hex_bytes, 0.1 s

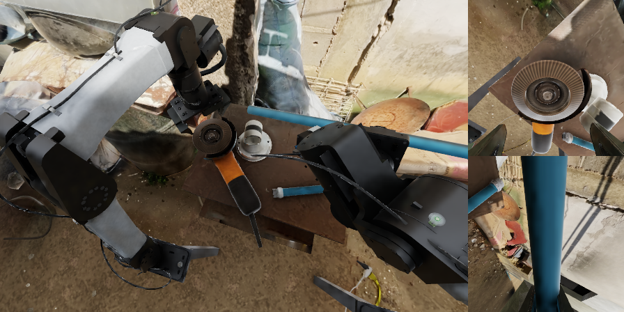R 205 355 178, 51 44 74, 2 -87 49, 20. L -131 454 296, 0 100 -1, 84 1 55, 87. Camera 615, -12 91 39, 99 13 0

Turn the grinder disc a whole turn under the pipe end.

85F85878476480C745FFF800800800800800800110
